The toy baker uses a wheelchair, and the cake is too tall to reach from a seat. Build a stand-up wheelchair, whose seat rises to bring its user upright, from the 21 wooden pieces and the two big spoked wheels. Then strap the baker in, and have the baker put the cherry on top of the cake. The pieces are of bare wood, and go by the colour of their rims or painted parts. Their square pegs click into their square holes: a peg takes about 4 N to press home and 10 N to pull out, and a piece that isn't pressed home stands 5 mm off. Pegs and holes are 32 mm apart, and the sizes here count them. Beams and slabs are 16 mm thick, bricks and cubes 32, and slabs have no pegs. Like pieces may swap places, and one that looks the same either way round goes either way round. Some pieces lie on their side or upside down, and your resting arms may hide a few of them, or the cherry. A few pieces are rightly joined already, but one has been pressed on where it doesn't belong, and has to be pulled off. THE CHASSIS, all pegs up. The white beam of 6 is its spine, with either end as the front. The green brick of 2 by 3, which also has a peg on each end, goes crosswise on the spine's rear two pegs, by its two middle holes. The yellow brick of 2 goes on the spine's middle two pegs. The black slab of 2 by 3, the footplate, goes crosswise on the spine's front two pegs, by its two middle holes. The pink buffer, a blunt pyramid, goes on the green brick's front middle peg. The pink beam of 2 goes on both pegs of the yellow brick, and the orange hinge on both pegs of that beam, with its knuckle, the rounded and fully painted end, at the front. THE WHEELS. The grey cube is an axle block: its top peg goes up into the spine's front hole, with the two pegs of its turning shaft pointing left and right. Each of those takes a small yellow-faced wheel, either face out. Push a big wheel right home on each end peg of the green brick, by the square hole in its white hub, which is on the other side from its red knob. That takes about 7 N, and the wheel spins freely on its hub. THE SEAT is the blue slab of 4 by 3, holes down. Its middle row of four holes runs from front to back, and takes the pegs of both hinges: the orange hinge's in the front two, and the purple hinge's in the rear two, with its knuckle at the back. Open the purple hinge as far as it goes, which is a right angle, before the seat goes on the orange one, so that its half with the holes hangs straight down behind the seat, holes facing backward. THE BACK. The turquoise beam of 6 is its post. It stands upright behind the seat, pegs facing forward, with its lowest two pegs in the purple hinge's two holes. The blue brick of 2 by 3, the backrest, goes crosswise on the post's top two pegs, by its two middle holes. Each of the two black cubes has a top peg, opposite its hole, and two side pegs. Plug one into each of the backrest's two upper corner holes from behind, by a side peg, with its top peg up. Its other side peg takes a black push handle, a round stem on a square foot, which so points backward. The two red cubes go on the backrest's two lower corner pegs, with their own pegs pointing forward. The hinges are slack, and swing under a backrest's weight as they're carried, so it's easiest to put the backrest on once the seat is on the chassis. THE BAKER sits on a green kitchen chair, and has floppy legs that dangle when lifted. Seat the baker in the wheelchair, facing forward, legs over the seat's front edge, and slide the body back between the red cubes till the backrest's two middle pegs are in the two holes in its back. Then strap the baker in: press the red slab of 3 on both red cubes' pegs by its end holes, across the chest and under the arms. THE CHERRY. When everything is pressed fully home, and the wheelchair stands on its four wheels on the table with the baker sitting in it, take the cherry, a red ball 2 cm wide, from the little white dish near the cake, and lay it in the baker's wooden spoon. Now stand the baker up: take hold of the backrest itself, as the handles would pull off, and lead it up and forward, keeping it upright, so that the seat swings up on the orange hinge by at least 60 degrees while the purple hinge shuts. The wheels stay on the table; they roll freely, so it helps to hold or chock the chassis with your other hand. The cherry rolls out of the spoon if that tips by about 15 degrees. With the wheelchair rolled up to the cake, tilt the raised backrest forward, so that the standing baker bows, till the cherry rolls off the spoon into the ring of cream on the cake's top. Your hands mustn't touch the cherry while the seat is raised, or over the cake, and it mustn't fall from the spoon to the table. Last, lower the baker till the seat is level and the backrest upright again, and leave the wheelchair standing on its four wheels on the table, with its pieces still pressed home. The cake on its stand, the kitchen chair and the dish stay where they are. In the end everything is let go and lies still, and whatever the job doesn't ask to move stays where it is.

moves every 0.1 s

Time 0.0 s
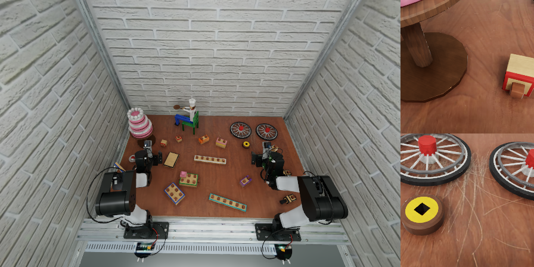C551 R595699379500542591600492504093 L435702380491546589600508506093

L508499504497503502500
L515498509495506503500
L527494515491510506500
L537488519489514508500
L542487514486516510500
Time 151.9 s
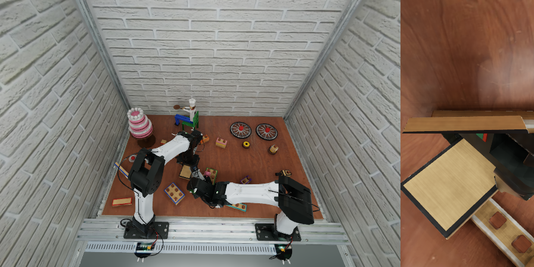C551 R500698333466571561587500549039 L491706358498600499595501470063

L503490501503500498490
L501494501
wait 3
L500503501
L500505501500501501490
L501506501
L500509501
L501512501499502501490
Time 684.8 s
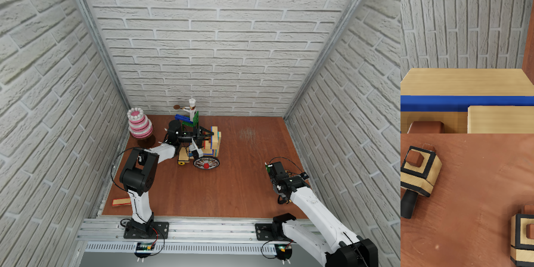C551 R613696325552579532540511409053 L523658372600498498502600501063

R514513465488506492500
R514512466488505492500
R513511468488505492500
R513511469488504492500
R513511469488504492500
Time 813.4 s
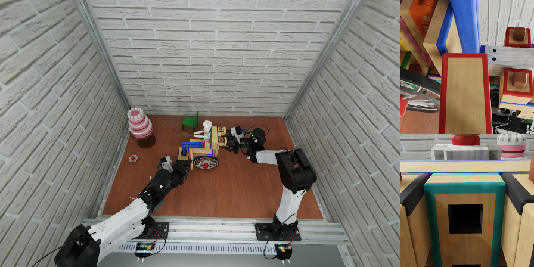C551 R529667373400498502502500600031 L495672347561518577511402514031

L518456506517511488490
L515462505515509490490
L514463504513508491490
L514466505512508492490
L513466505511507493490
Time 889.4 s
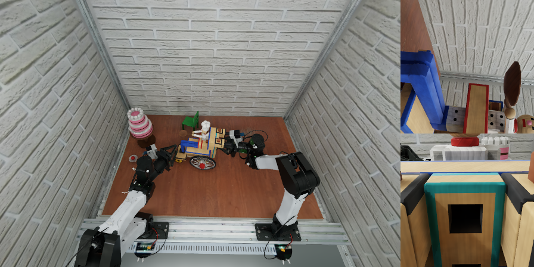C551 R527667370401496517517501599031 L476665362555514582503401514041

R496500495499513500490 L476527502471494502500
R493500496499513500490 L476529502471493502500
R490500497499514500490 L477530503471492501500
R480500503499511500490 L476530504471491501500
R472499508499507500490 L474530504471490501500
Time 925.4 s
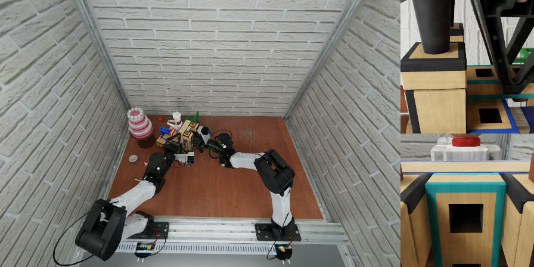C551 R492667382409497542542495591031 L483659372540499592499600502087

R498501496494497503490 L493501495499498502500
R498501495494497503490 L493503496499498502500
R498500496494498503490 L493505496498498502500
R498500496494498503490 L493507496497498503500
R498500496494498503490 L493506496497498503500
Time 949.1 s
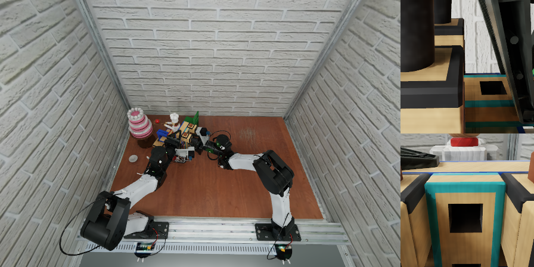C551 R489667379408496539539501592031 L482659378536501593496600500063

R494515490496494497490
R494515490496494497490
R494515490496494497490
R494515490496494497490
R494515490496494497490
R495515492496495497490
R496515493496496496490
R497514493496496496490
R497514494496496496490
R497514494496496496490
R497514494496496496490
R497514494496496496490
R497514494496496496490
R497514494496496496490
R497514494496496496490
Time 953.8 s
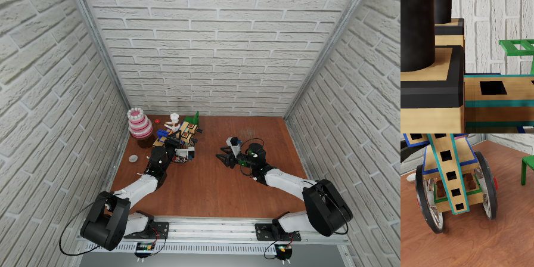C551 R529674362416525548553517583050 L482659378536501593496600500063

R545474512503522497500
R544475508503522497500
R547476505503522496500
R543475505504521497500
R546473505505522497500
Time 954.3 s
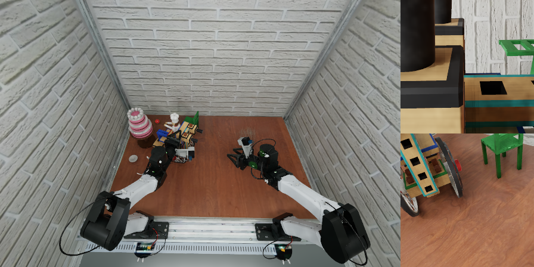C551 R545671360429536560569519570050 L482659378536501593496600500063

R549477504503523496500
R542479506504521496500
R543479507504522496500
R545479507503523495500
R552477506503525495500
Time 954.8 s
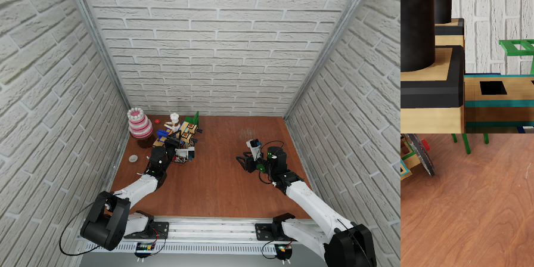C551 R558674356442548566581520556050 L482659378536501593496600500063

R555471505504527494500
R554468503505526494500
R554468501504526493500
R555470501504527493500
R555471502503527492500
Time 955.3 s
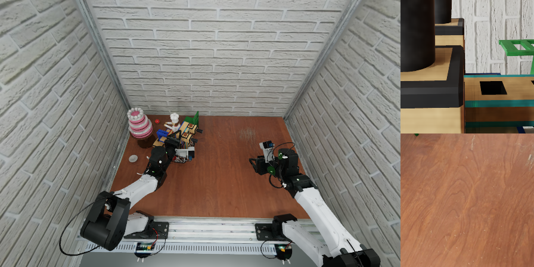C551 R574674352462560571592517534050 L482659378536501593496600500063

R556471503504527491500
R557471504504526490500
R557470502504526490500
R555469500505525489500
R543469502507520490500
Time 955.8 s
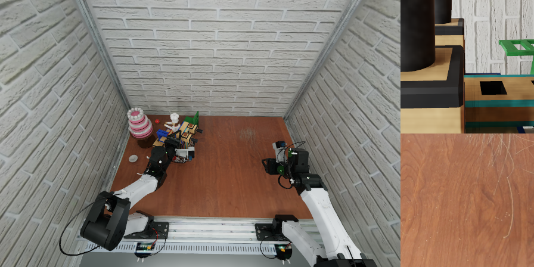C551 R589674349482570569598514512050 L482659378536501593496600500063

R539470501508518490500
R537470501508517490500
R538468502509517490500
R535466504510515490500
R532467504510513490500
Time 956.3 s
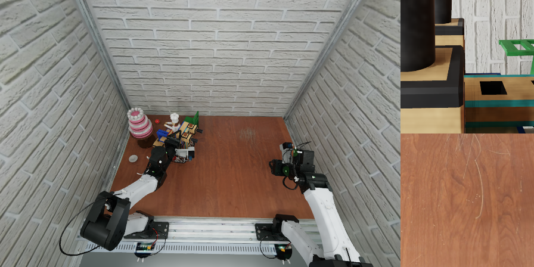C551 R598674345494576565600509498050 L482659378536501593496600500063

R529468505511512491500
R527469505511512491500
R526469506511511490500
R526468506511511490500
R527467507512511490500
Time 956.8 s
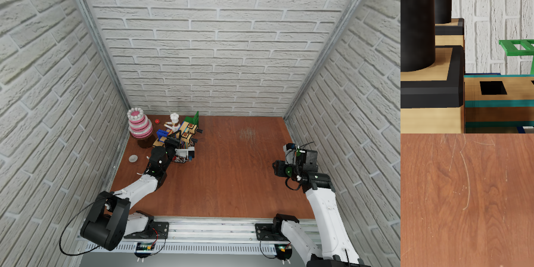C551 R601674343499578562599507493050 L482659378536501593496600500063

R525468508512511490500
R522469510513509491500
R520469511513508491500
R519469512514508491500
R518468512514508491500
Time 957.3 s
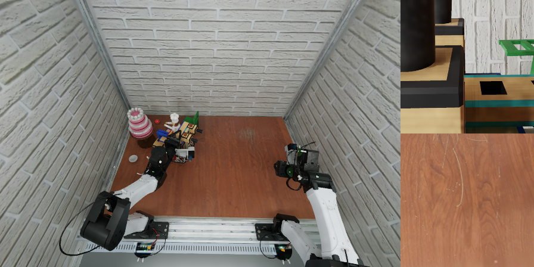C551 R603674342501579561599506491050 L482659378536501593496600500063

R518468512514508491500
R518468512514508492500
R518468512514508492500
R518468512514508492500
R517468513515507492500
R517468513515507492500
R517468513515507492500
R517467513515507492500
R518468513515507492500
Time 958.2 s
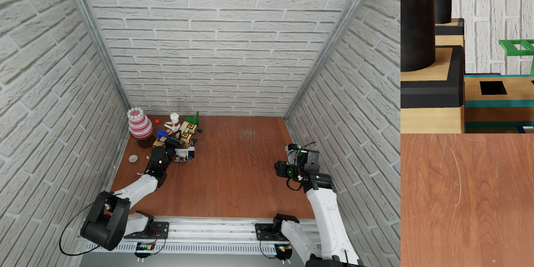C551 R603673342502579561599505490050 L482659378536501593496600500063

R517469513514507492500
R516472513513506492500
R515472513513506493500
R514473513513506493500
R514473513513506493500
R514473513513506493500
R514473513513506493500
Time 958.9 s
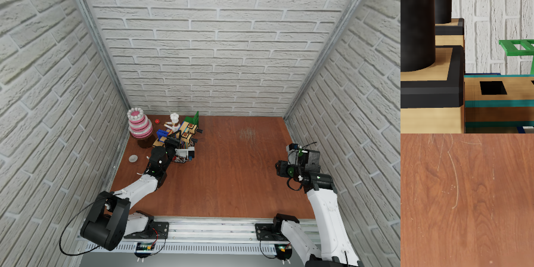C551 R604672342503578562599504489050 L482659378536501593496600500063

R514473513513506493500
R512475512512505494500
R511478510510505495500
R510480510509504495500
R510480510509504495500
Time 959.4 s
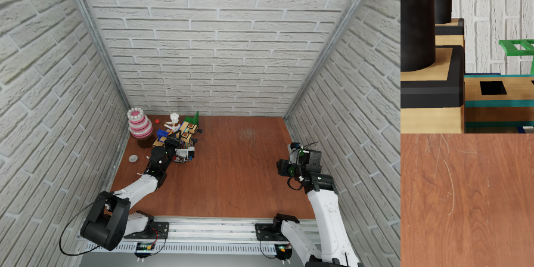C551 R605670343505576564599503488050 L482659378536501593496600500063

R510481509509504496500
R510482509509504496500
R509482509509504496500
R509482509509504496500 L500494500502500500490
R509482509509504496500 L500488500504500499490
R509482509509504496500 L500483500506500499490
R509482509509504496500 L500478499507500498490
R508483509508503496500 L500479499507500498490
R506487507506503497500 L500479500507500498490
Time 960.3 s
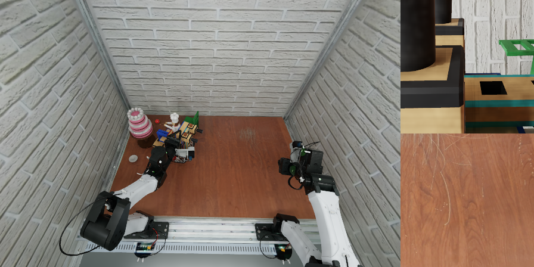C551 R606667345509573568599501487050 L482659378536501593496600500063

R504492504503502498500 L500479500507500498490
R503497502 L500479500507500498490
R502498501 L500479500507500498490
R501498501 L500479500507500498490
R501498502 L500479500507500498490
R501498502 L500479499507500498490
R501498501 L500480499507500498490
R501498501 L500481499507500498490
R500498502 L500481499507500498490
R501498502 L500481499507500498490
R501498501 L500481499507500498490
R501499501 L500481499507500498490
L500481499507500498490
L500481499507500498490
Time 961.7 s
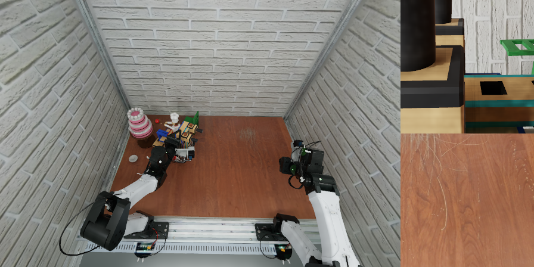C551 R607666345510572569599500485050 L482658378536501593497600501063

L500482499506500498490
L500484499506500498490
L500484499506500498490
L499482499506500498490
L499480500506500497490
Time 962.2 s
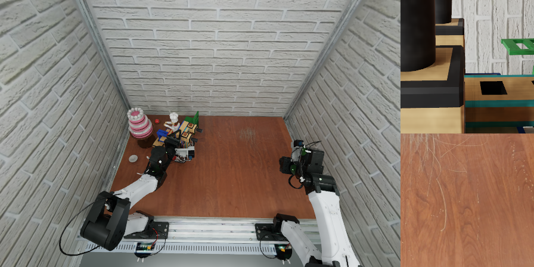C551 R607666345511571569599500485050 L482658378536501593497600501063

L498479500505500497490
L497477500505500496490
L497476499504501496490
L498476498504501496490
L498474498504501496490
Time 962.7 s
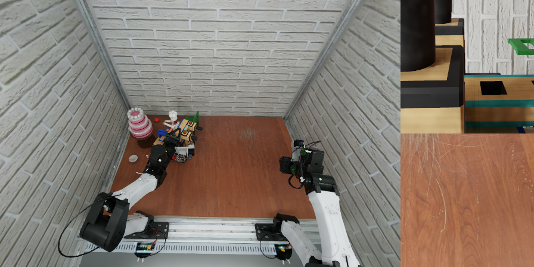C551 R607666345511571569599500485050 L482655379535499594498600502063

L498473498504501497490
L497473498503501497490
L497476498502502498490
L497479498
L498480498501502500490
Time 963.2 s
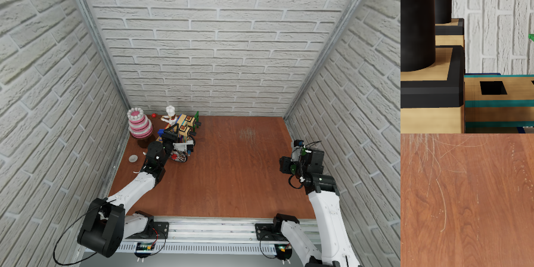C551 R607666345511571569599500485050 L480647379534496594499600505063

L498479498
L497479498
L495479498500503500490
L494479499500503499490
L494481499500503499490
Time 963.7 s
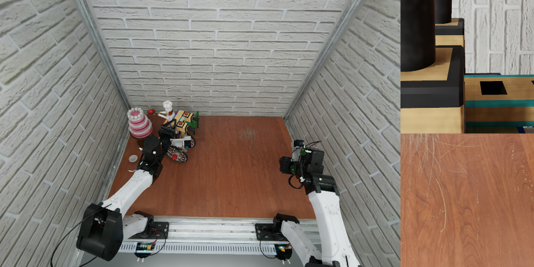C551 R607666345511571569599500485050 L477641381533497594498600504063

L495483498500504499490
L495485498499504499490
L494484498499503499490
L494486498
L494487498
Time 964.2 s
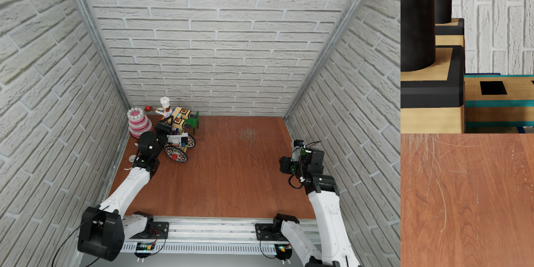C551 R607666345511571569599500485050 L474638382534498594498600502063

L496490497
L495491497499502499490
L495492498
L495493498498502499490
L496497498498502499490
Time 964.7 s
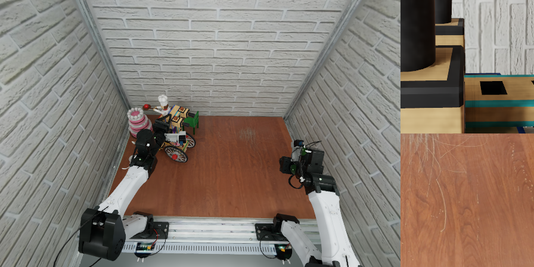C551 R607666345511571569599500485050 L472636383535499594498600502063

L498498497498502499490
L499500497
L500500497
L500500497
L500500497
L500500497
L500500497
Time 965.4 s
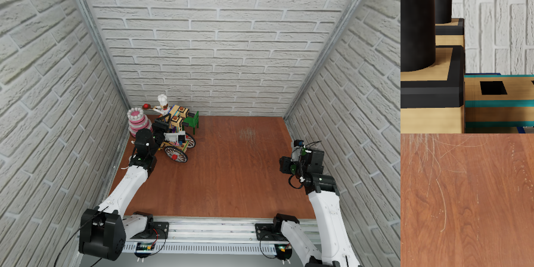C551 R607666345511571569599500485050 L472636383536499593498600502063

L500500497
L500500497
L500500498
hold
L500502500
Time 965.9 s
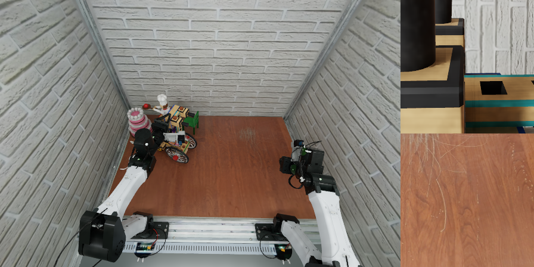C551 R607666345511571569599500485050 L472635382537499593499600501063

L499503500
L499503500
L499503500
L500503500
L500503500
L499503501
L499503501
L497503501
L496502502
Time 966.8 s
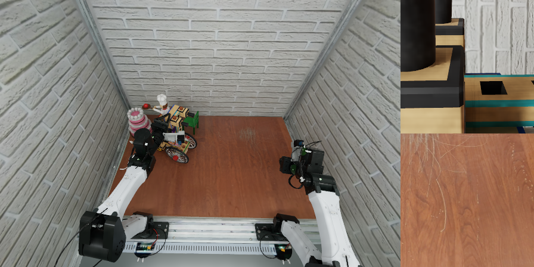C551 R607666345511571569599500485050 L472634382537499593499600501063

L494502503
L493502503
L493502504
L492502505
L492503505
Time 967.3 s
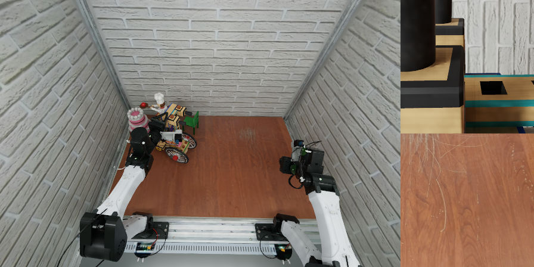C551 R607666345511571569599500485050 L469633383537498593499600502063

L492503506
L494504506
L495505507
L496505507
L496506507
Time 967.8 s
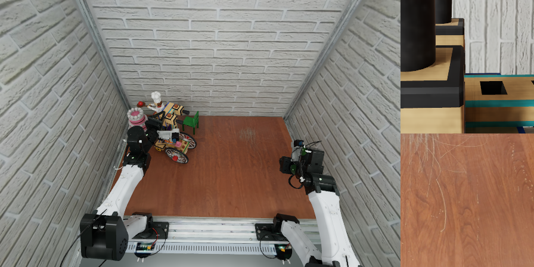C551 R607666345511571569599500485050 L466632383536498593499600502063

L497506507
L498507507
L499507507
L500507507
L500507507
L500507507
L500507507
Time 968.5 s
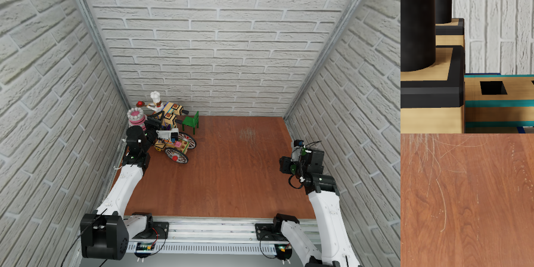C551 R607666345511571569599500485050 L465632384537499593499600502063

L500507507
L499507505
L499507503
L500506502
L500506502
L500506502
L500506502
L500506502
L500506502
L500506502
L500506502
L500506502
L500506502
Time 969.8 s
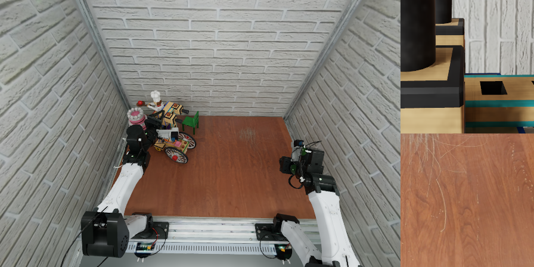C551 R607666345511571569599500485050 L465632385537499593499600502063

L500506501
L500506501
L500506501
L500506501
L500506501
L500506501
L500506501
L500505500
